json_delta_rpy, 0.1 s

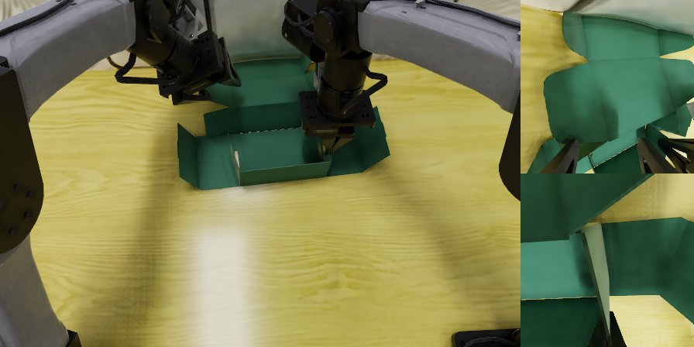R 317 -65 53, -19 1 -98, 0 -100 -1, 2. L 411 103 92, 16 -48 -86, 7 -87 50, 55. Camera 5 65 635, 42 -3 -91, -5 -100 1

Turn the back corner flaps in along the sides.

{"right": {"position": {"x": 0.0, "y": -0.5, "z": 0.0}, "grip": 0.00}, "left": {"position": {"x": -1.6, "y": 0.3, "z": -1.1}, "rotation": {"roll": 0.0, "pitch": 0.2, "yaw": 0.0}, "grip": 0.61}}
